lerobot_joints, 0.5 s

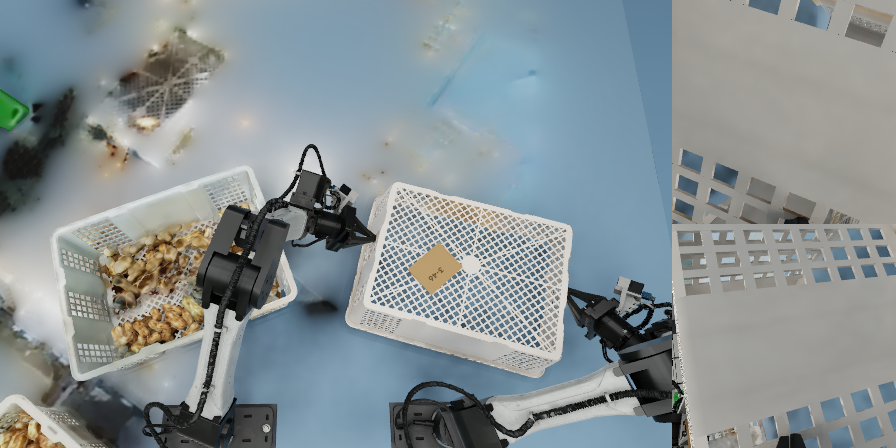R joints -72 145 89 -57 -62 -33, 255 -512 152, 78 44 -43, -30 -34 -89, 0. L joints -20 141 81 -5 63 -39, 383 -87 155, -12 -90 -41, 15 -43 89, 0. Camera 67 4 1059, 36 -1 -93, -1 -100 1
{"right_j1.pos": -72.0, "right_j2.pos": 144.9, "right_j3.pos": 89.1, "right_j4.pos": -56.9, "right_j5.pos": -62.1, "right_j6.pos": -33.4, "right_grip.pos": 0, "left_j1.pos": -19.9, "left_j2.pos": 141.0, "left_j3.pos": 80.6, "left_j4.pos": -4.8, "left_j5.pos": 63.1, "left_j6.pos": -39.3, "left_grip.pos": 0}

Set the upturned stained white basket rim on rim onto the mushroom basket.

{"right_j1.pos": -69.1, "right_j2.pos": 138.4, "right_j3.pos": 81.7, "right_j4.pos": -63.4, "right_j5.pos": -64.1, "right_j6.pos": -30.6, "right_grip.pos": 0, "left_j1.pos": -21.5, "left_j2.pos": 129.1, "left_j3.pos": 77.0, "left_j4.pos": -9.8, "left_j5.pos": 65.0, "left_j6.pos": -40.1, "left_grip.pos": 0}
